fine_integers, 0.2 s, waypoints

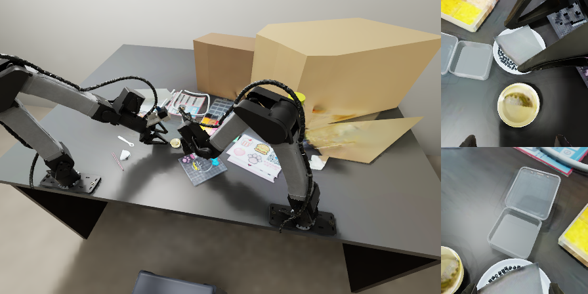R 256 28 24, 68 47 -56, 58 -82 1, 51. L 230 124 50, 23 -67 -70, -94 -34 1, 58. Camera -326 -203 672, 65 12 -75, 18 -98 0
25577,2817,2430,-24374,-7826,-12969,5115,22990,12368,4954,20864,-14571,8578,5763

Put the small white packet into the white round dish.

25667,2944,2600,-24311,-7826,-12981,4725,23052,12316,5004,20837,-14567,8640,5864
